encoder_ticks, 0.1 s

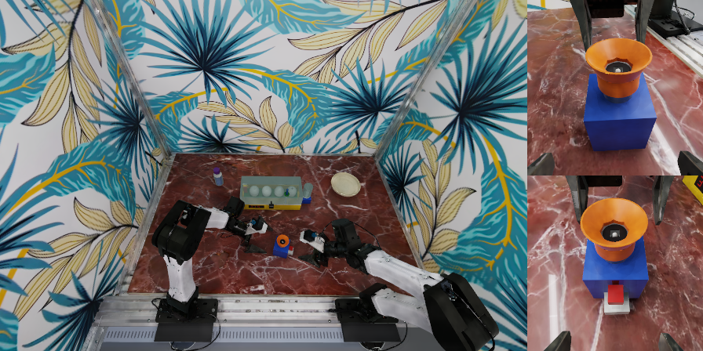R joints 25 64 18 -2 -37 -34, 191 -103 67, 21 78 -60, 96 -27 -2, 64. L joints -23 109 48 -12 69 73, 231 33 53, -27 -90 -35, -96 29 -1, 90. Camera -106 55 889, 62 -1 -78, 0 -100 1
2336,2781,2252,2029,1626,1656,64,1789,3288,2595,1909,2828,2881,90

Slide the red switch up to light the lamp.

2335,2778,2250,2039,1614,1649,64,1789,3288,2595,1909,2828,2881,90
